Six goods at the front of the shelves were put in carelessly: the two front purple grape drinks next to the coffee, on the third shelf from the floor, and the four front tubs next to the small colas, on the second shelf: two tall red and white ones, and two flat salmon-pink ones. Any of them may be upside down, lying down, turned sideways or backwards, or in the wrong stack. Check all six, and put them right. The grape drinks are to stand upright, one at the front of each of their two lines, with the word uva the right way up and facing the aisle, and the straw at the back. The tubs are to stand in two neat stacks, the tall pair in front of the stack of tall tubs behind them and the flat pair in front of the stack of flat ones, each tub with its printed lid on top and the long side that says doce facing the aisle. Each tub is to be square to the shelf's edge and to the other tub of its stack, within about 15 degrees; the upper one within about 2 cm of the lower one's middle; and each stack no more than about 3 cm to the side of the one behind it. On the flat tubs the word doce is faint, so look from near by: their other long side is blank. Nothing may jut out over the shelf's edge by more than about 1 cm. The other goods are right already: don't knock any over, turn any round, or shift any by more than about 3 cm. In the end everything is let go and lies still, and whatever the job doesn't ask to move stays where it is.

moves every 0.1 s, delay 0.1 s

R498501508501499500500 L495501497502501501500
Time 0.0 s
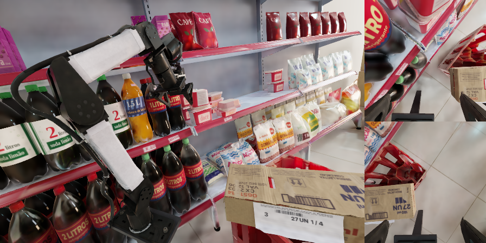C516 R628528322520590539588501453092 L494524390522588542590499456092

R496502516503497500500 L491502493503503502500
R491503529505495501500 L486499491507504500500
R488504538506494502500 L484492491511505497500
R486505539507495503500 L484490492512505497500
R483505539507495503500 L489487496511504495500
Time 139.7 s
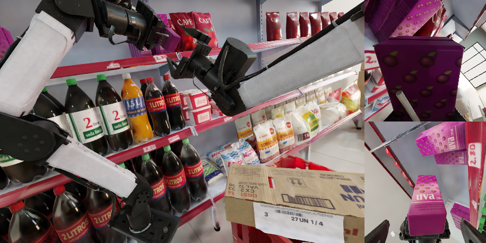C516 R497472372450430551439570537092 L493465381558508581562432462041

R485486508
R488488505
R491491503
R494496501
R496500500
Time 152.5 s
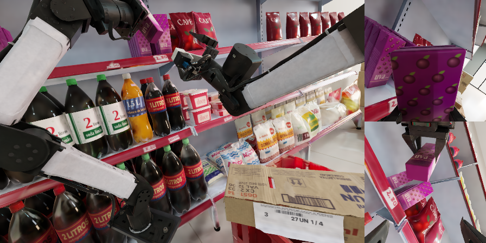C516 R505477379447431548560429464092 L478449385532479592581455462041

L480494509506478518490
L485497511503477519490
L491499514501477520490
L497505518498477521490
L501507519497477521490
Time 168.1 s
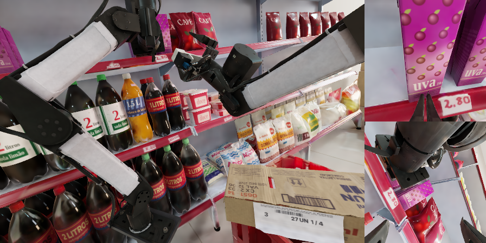C516 R505477379446431548560429464092 L473470401475505597597502525002

L501501508
L502501508
L503501507
L503502506
L504502505
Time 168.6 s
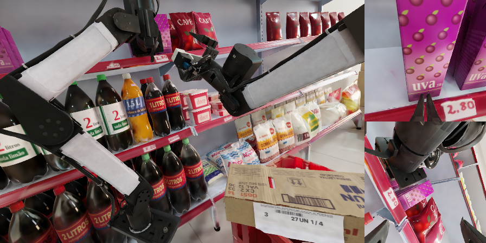C516 R505477379446431548560429464092 L472470403475505597597502525002

L504502504
L504502504
L504502504
L504502503
L504502502
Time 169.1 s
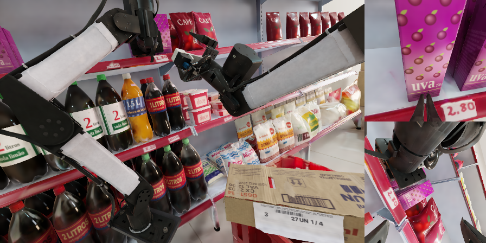C516 R505477379446431548560429464092 L472470403476505597597502524002

L503502502
L503502502
L502501501
hold
hold
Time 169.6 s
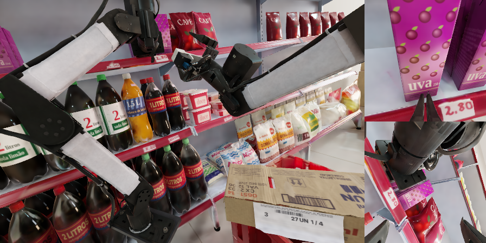C516 R505477379446431548560429464092 L473471404477506597597502523002

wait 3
L501499496
L502499493
L505498486500502499540
L507497479501502499540
L507491474503505498540
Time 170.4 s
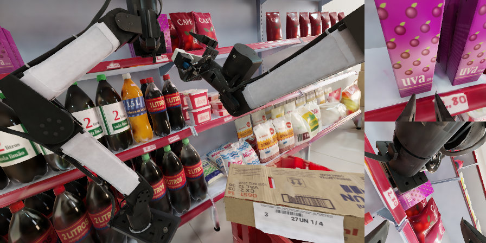C516 R505477379446431548560429464092 L477472401481507598598505519041

L502486473504505497540
L496487478504503498538
L498484479505506499519
L503483478506510501506
L504486480505510503500
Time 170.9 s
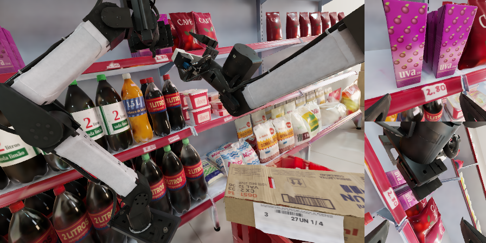C516 R505477379446431548560429464092 L481466392494500600600498506091

L501490485503507505500
L498496492501503506500
L497498495501501504500
L498500497
L498500498
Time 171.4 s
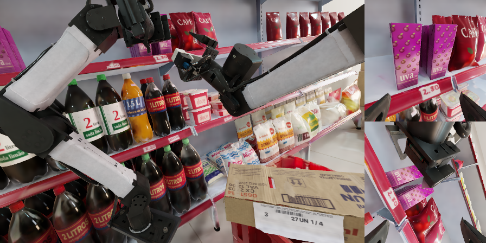C516 R505477379446431548560429464092 L481463389501496600600500499091

L496499498
L496499498
L497499498
L498499498
hold
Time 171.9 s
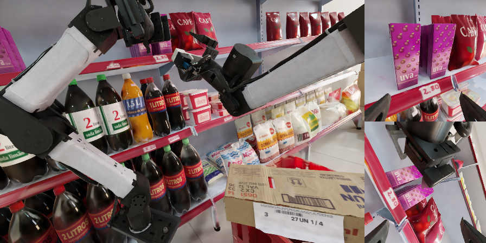C516 R505477379446431548560429464092 L480463388501496600600501499091

hold
hold
hold
hold
hold
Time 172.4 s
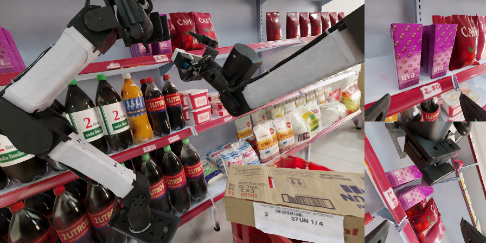C516 R505477379446431548560429464092 L480463388501496600600501499091

hold
hold
hold
hold
hold
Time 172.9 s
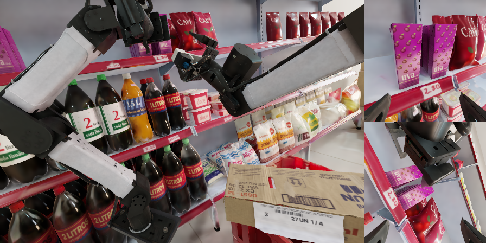C516 R505477379446431548560429464092 L480463388501496600600501499091

hold
hold
hold
hold
hold
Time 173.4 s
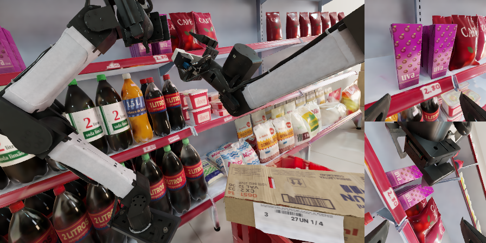C516 R505477379446431548560429464092 L480463388501496600600501499091

done
